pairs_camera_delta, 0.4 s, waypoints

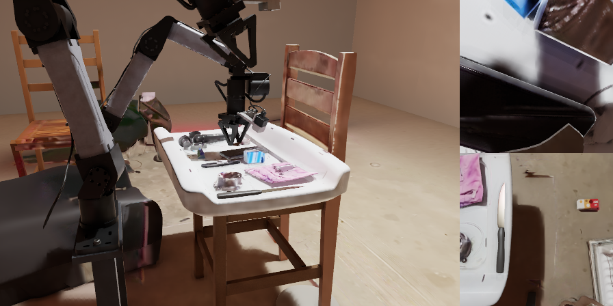R 20 -170 660, 47 80 38, 29 27 -92, 92. L 17 -41 1182, -1 96 27, -60 21 -77, 47. Camera 345, -1 -96 -28

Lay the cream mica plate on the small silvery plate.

R: position x=+0 y=+0 z=+0 | L: position x=-13 y=-15 z=-17 rotation rx=+0.3 ry=-23.1 rz=-7.2 grip=-4
